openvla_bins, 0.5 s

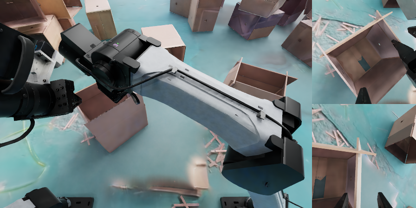R -104 -69 430, -13 -12 98, 68 -73 0, 41. L -201 -7 341, 15 1 99, 98 -15 -15, 0. Camera 554, -2 -57 -82

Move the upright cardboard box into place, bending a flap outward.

112 127 168 132 135 127 74 106 137 130 116 142 134 0
